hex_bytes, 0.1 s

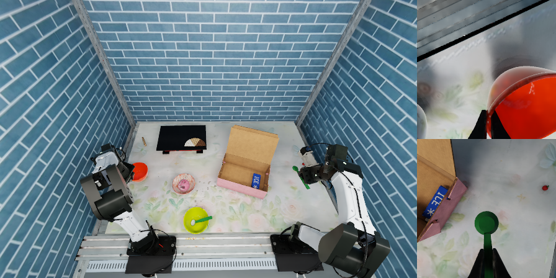R 428 709 389, -13 88 45, 96 1 27, 11. L -388 821 416, 4 99 13, 34 -14 93, 6. Camera 889, 1 77 64, 100 -1 0

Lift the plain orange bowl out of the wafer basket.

800800800800800800FFF8067FF7FD800800800ADF
